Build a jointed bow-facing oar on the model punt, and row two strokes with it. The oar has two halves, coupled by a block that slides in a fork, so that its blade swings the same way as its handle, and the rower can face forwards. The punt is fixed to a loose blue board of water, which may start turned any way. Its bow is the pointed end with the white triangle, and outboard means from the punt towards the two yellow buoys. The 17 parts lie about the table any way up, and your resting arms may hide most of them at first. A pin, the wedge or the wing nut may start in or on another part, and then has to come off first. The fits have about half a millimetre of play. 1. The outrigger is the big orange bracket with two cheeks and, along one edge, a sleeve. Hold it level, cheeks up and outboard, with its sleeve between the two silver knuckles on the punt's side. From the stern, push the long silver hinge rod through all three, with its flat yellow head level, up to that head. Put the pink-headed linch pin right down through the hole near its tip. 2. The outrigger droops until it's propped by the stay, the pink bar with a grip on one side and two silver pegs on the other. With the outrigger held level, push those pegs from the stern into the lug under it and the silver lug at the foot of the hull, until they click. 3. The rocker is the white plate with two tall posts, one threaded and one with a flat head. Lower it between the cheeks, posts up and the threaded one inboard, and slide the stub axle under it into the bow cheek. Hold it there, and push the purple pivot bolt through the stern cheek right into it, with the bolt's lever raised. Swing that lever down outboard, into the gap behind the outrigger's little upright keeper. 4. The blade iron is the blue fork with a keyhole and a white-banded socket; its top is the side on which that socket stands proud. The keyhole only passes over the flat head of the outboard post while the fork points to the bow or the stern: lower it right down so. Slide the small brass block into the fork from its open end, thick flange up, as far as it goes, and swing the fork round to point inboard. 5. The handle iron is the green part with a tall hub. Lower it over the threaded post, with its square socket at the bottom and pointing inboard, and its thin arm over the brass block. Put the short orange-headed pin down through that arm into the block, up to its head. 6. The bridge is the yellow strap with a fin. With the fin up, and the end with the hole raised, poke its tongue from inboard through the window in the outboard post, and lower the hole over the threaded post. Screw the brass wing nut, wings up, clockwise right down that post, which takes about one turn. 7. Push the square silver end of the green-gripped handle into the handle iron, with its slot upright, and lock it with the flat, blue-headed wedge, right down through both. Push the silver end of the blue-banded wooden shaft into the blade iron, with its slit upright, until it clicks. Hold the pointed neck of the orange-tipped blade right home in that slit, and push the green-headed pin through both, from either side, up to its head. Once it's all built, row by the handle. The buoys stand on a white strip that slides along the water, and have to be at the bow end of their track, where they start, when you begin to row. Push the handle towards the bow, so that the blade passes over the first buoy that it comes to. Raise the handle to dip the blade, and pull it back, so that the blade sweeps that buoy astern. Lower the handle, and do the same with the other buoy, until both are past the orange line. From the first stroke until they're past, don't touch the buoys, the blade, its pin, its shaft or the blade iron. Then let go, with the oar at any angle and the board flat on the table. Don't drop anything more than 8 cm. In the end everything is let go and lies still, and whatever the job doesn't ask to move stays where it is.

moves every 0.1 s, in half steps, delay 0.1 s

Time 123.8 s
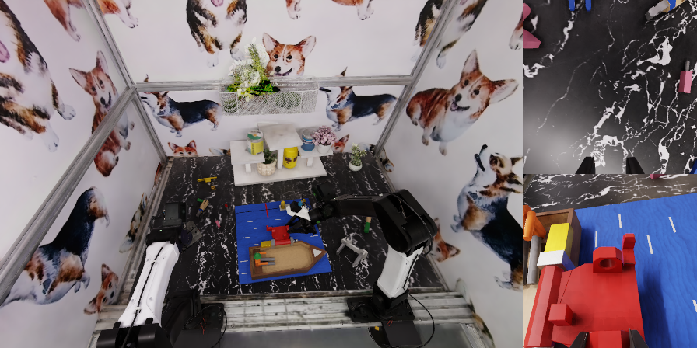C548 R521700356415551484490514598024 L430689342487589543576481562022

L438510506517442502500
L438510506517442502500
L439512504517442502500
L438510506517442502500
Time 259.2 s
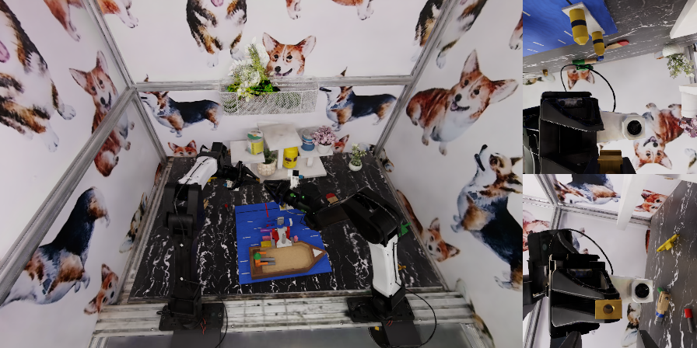C548 R500675392417497556507598517034 L495675395590543500508483598014

L500506500
L500506500
L500506500
L500506500
hold
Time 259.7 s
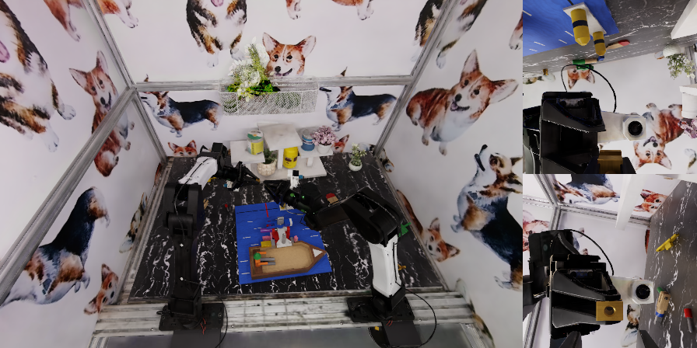C548 R500675392417497556507598516034 L495675395590543500508484598014

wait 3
R491500509501500503500
R484498514
R483498516
R479502514
R478506511
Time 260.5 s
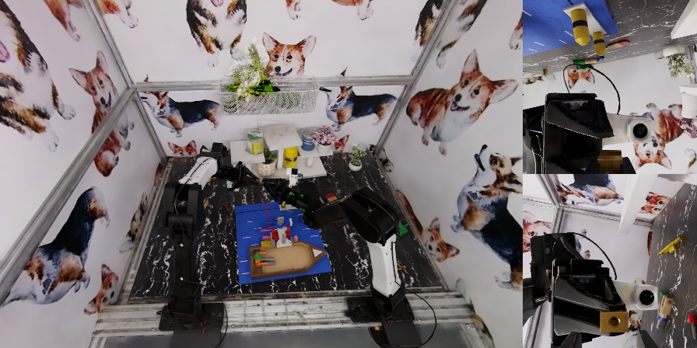C548 R499674394417495556506598518034 L495675395590543500508484598014

R478508511
R479508509
R479510509
R479510509
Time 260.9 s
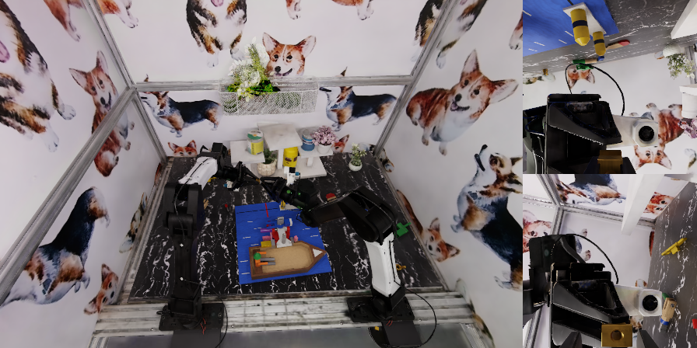C548 R496673396417495555506598518034 L495675395590543500508484598014

R484510510
R490510506
R495508506497500501465
R495508504497500501465
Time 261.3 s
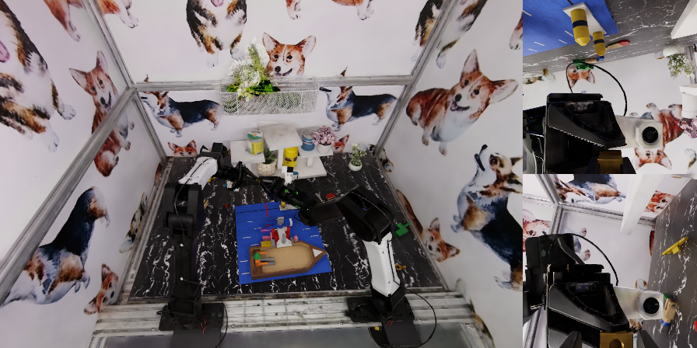C548 R495675396417496555507598517019 L495675395590543500508483598014

R494502503501500503481 L499504502
R494500503501500503481
R495500502501500503480
R496500500
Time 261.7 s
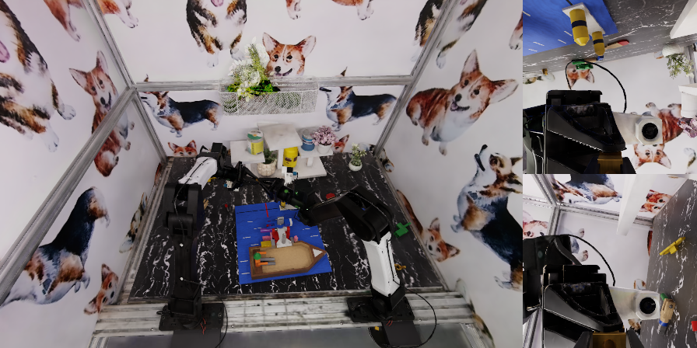C548 R495675397417496555506598517020 L494675396590543500508483598014

R497498501
R497496501
R498494499
R498494499 L503496499
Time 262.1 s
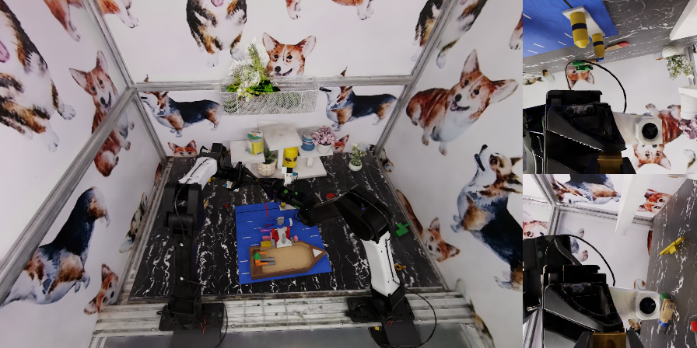C548 R494675397417496555506598517020 L494675396590543500508483598014

R498494499 L503496499
R498494499 L503496499
R498496499 L503496499
R498494499
R498496499
R498496499
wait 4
L503498499500500500514
L503498499500500500513
L503498499500500500512
R508502502 L494498503
R508502502 L491498504
